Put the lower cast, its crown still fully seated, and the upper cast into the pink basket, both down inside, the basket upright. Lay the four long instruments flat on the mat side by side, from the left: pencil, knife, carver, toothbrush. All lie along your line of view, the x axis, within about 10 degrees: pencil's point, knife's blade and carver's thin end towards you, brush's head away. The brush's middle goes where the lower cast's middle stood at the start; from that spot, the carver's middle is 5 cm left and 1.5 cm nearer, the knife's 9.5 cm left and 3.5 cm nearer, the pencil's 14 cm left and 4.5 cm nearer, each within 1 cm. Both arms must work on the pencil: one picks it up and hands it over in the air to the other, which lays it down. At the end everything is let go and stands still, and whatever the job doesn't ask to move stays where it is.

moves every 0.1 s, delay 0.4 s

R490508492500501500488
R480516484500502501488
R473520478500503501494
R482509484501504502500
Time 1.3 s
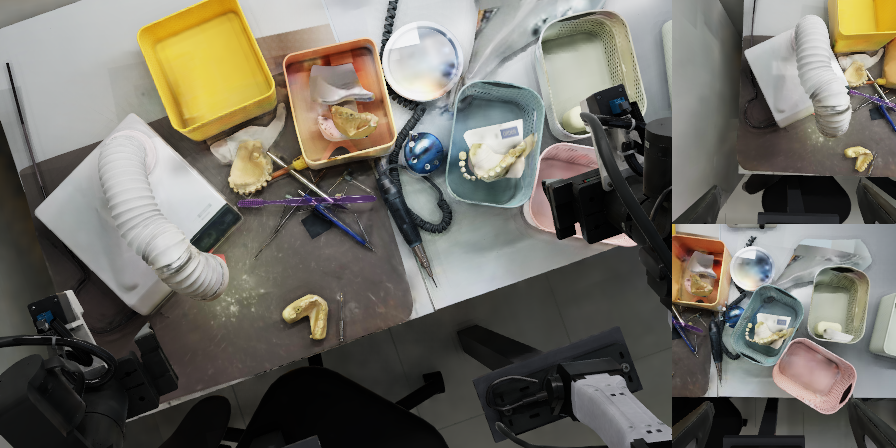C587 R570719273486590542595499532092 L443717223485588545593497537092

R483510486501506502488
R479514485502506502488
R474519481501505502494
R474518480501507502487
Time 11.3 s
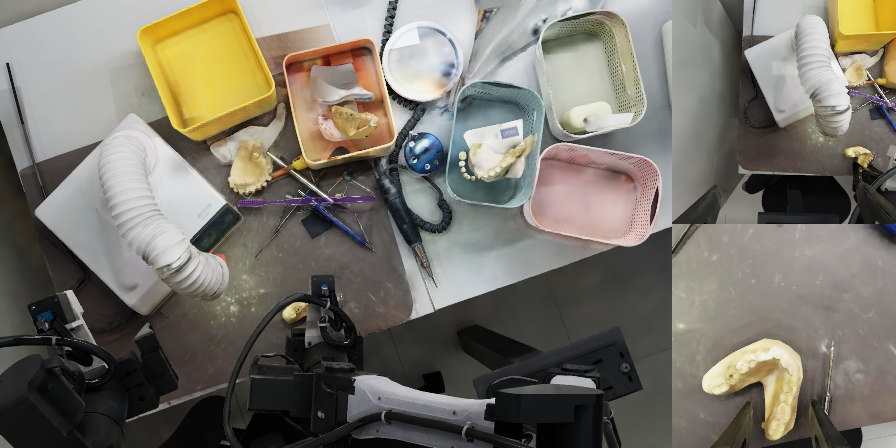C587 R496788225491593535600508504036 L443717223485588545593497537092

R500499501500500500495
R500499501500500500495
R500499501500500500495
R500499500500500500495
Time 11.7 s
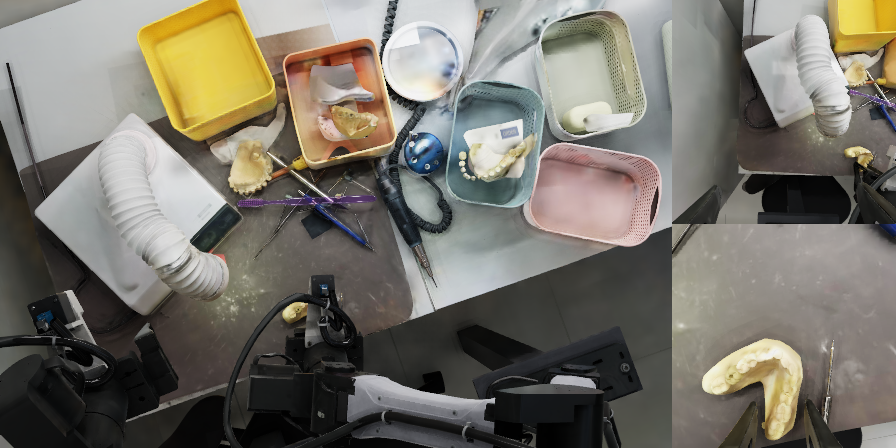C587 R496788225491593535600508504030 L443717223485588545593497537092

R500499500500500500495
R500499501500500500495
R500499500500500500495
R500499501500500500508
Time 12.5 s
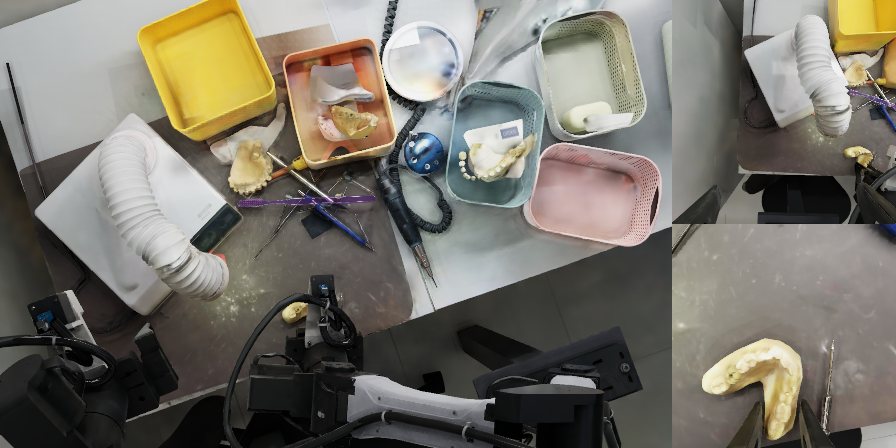C587 R496788225491593535600508505024 L443717223485588545593497537092

R502465501500499503500
R513461506500496501500
R517460512501493502500
R524467516502490500500
R532475518503487497500
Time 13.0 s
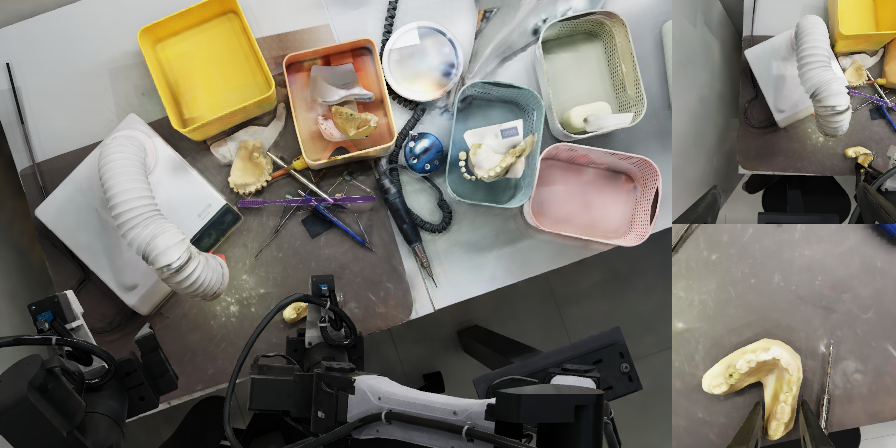C587 R499787225495594535600504505024 L443717223485588545593497537092

R535478519503485495500
R535477520504484495500
R534476520504482495500
R534477519504481495500
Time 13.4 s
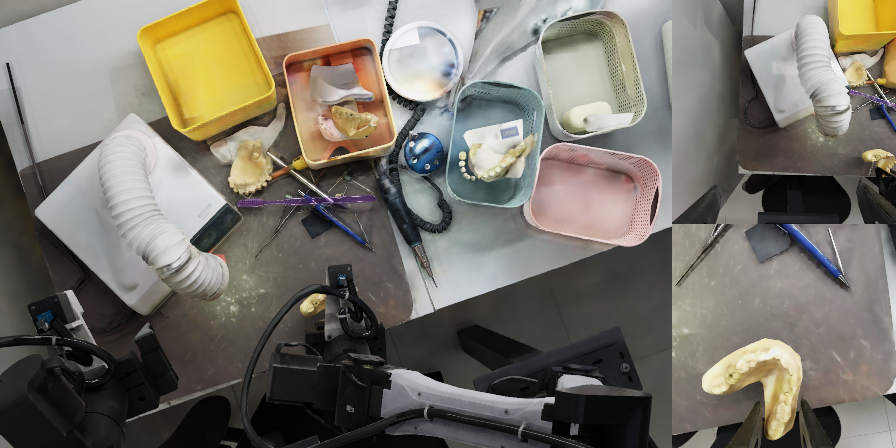C587 R505778229492593535599505510024 L443717223485588545593497537092

R534478519504481495500
R534479519504481494500
R534479519504481494500
R533480518503480494500
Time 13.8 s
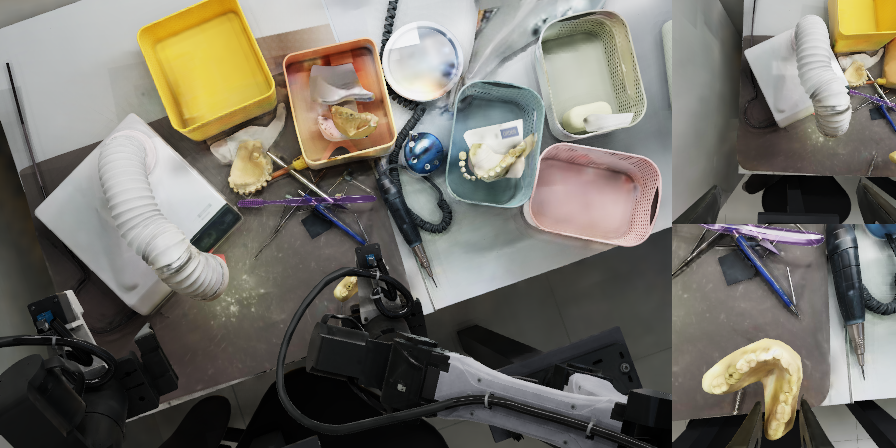C587 R517772236492593536597500523024 L443717223485588545593497537092

R533479518503480494500
R532479518504479494500
R531478517504479495500
R530478518504479495500
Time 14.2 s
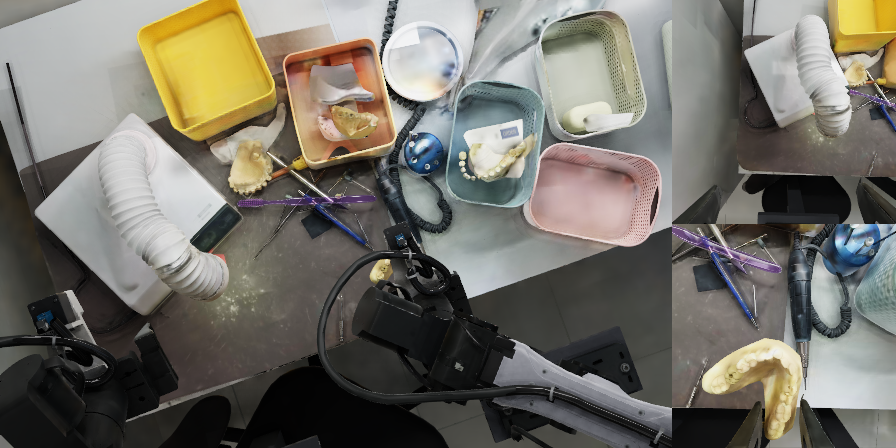C587 R530765245491592538592493539024 L443717223485588545593497537092

R528477518505478495500
R525475519506478496500
R515477513505481498500
R516478514506481498500
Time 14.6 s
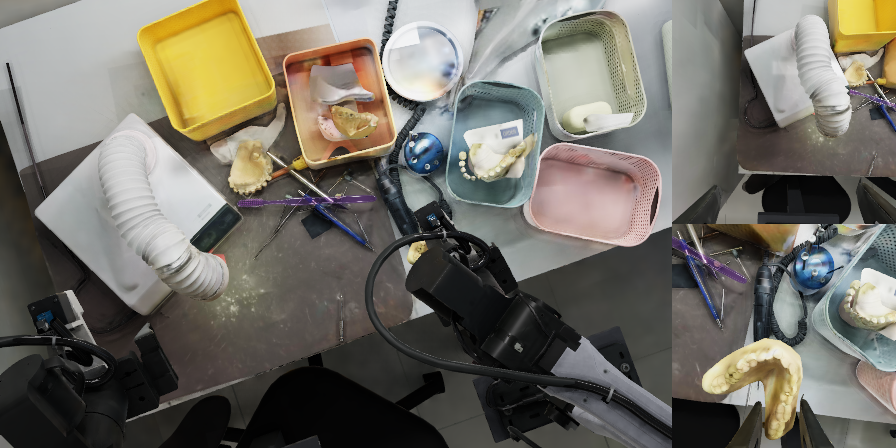C587 R541760251490591540586487550024 L443717223485588545593497537092

R520480517506480499500
R526479521507479498500
R526484521507477498500
R525488522507476498500
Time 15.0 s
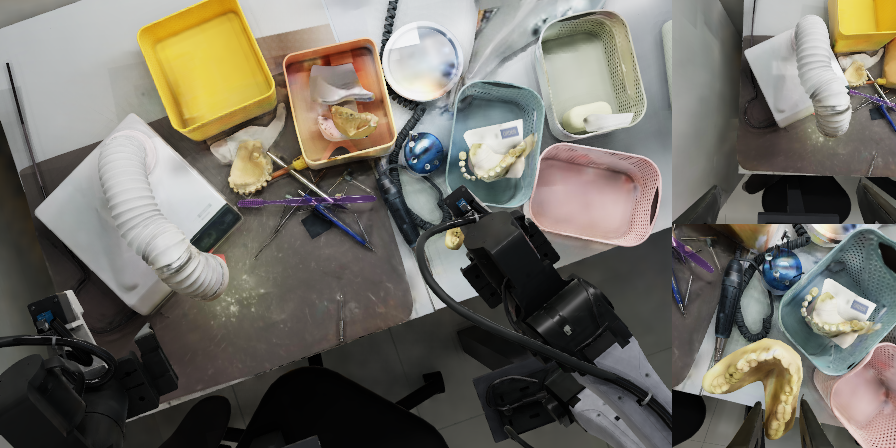C587 R551756257491591540577481561024 L443717223485588545593497537092

R525491522507475498500
R512492515506479499500
R511493515507479500500
R516492518508480501500
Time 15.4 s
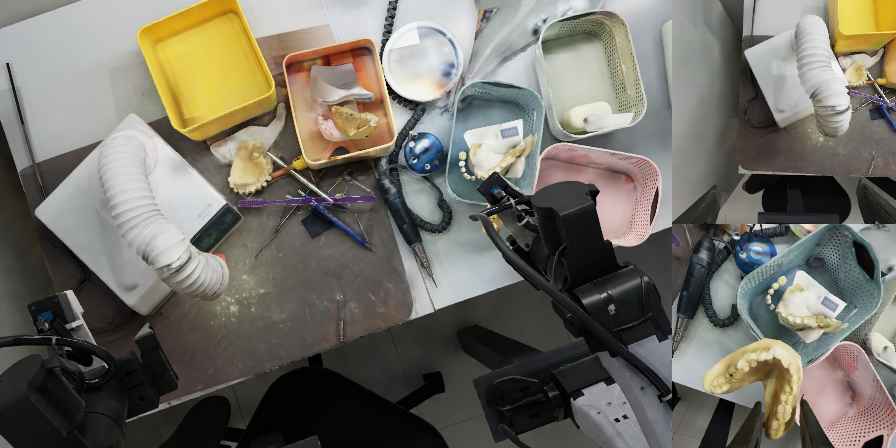C587 R565755264489591541567476571024 L443717223485588545593497537092

R521494519508480500500
R513493516507481500500
R507492515508483501500
R506492515508485501500
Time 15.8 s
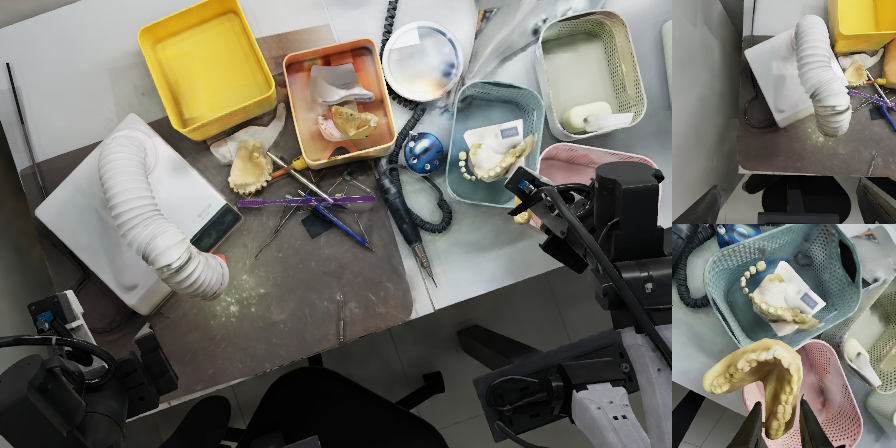C587 R573756269486590542556472578024 L443717223485588545593497537092

R506492514507488502500
R504493513506490502500
R502491513507491502500
R501490512507492502500
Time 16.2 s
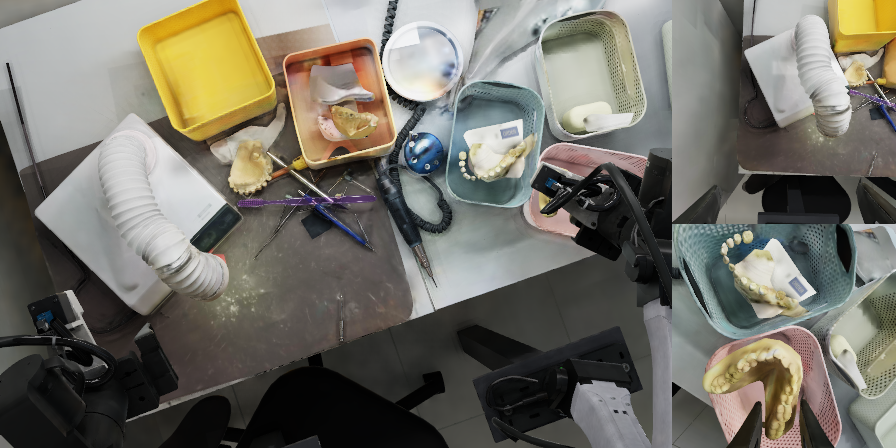C587 R581758272482589541545470584024 L443717223485588545593497537092

R501490511506493502500
R502492511506494502500
R502491512506495502500
R501490510505496502500
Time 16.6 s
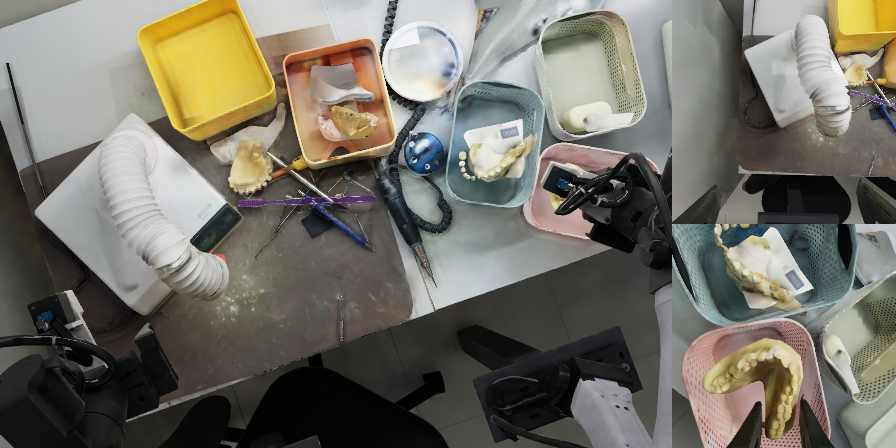C587 R584760274479589542538468587024 L443717223485588545593497537092

R498490508504496502500
R497489508505497502500
R496488508505498502500
R496487508504499502500
